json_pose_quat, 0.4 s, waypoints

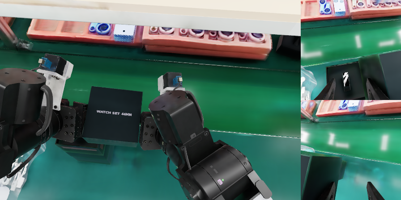R 285 -32 290, 61 36 -70, 21 -93 -30, 52. L 283 138 325, 67 -16 -73, -18 -98 5, 51. Camera 85 -41 769, 45 4 -89, 9 -100 0
{"right": {"position": [0.285, -0.032, 0.290], "rotation": [0.180, -0.921, -0.047, -0.341], "gripper": 0.052}, "left": {"position": [0.283, 0.138, 0.325], "rotation": [0.058, 0.926, -0.073, 0.365], "gripper": 0.051}}

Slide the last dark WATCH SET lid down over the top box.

{"right": {"position": [0.278, 0.044, 0.325], "rotation": [0.250, -0.887, -0.043, -0.387]}, "left": {"position": [0.266, 0.159, 0.326], "rotation": [0.125, 0.916, -0.131, 0.358]}}
